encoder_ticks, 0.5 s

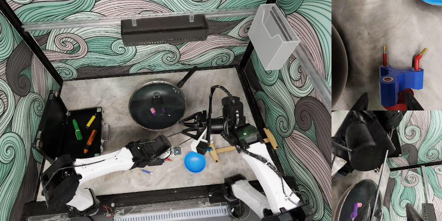R joints 13 55 53 -32 -62 -102, 202 -107 311, 19 94 -27, 36 19 91, 42. L joints -64 92 57 -30 -15 31, 200 -6 91, 42 -26 -87, -90 -3 -43, 45. Camera -116 -31 968, 52 -2 -86, -9 -100 -3
2196,2675,2650,1683,1344,890,42,1316,3091,2701,1707,1873,2396,45

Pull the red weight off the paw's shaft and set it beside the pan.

2196,2675,2650,1683,1344,890,42,1331,3129,2681,1759,1887,2411,45
